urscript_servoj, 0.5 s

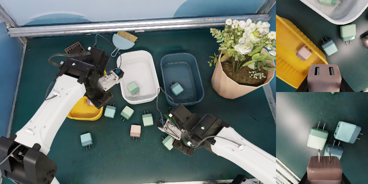R joints 42 82 55 -58 -2 -15, 182 -132 92, 5 9 -100, 83 -55 -1, 42. L joints -23 109 97 -73 0 27, 343 157 146, 8 -4 -100, -76 -65 -4, 42. Camera 73 20 847, 38 0 -92, -5 -100 -2
servoj([0.7335, 1.4309, 0.9632, -1.0123, -0.0368, -0.2670]) # right
rq_move(141) # right
servoj([-0.3991, 1.9102, 1.6974, -1.2813, -0.0054, 0.4664]) # left
rq_move(141) # left

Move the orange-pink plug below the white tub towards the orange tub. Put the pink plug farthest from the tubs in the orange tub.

servoj([0.9698, 1.6486, 1.1664, -0.9775, -0.0276, -0.1803]) # right
rq_move(186) # right
servoj([-0.2446, 2.1370, 1.9555, -1.2678, 0.0105, 0.3233]) # left
rq_move(185) # left
